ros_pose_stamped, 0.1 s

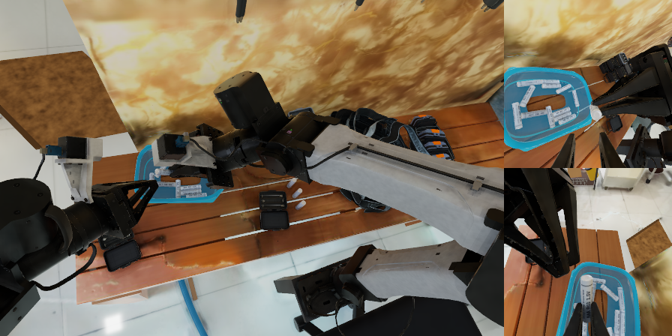R 284 -36 141, 15 78 -60, 99 -10 11, 9. L 266 18 149, 44 -79 -44, -44 -61 66, 24. Camera 89 -30 615, 32 -26 -91, -32 -93 16
right_pose: {position: {x: 0.2837, y: -0.0360, z: 0.1413}, orientation: {x: -0.648, y: -0.618, z: -0.363, w: 0.258}}
right_gripper: {position: 0.0094}
left_pose: {position: {x: 0.2660, y: 0.0178, z: 0.1495}, orientation: {x: 0.842, y: -0.100, z: 0.311, w: 0.430}}
left_gripper: {position: 0.0243}

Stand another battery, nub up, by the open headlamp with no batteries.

right_gripper: {position: 0.0052}
left_pose: {position: {x: 0.2732, y: 0.0134, z: 0.1598}, orientation: {x: 0.832, y: -0.108, z: 0.323, w: 0.437}}
left_gripper: {position: 0.0253}
